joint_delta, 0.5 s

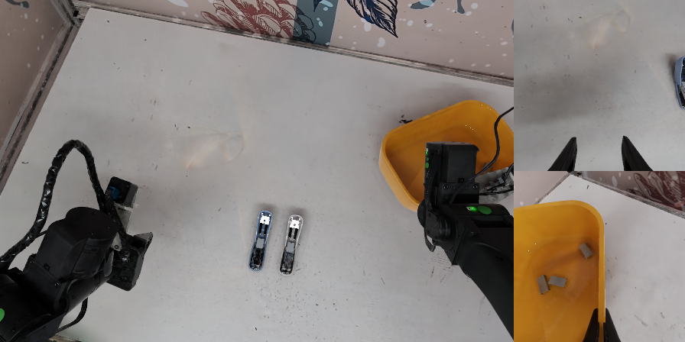R joints 12 107 71 -24 39 59, 440 -315 95, 50 -53 -69, -80 -58 -13, 5. L joints -25 56 39 -39 -8 -13, 245 219 133, 57 -10 -81, -17 -99 1, 43. Camera 157 5 760, 35 7 -93, 21 -98 0

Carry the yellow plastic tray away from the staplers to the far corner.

R437547543447554588495
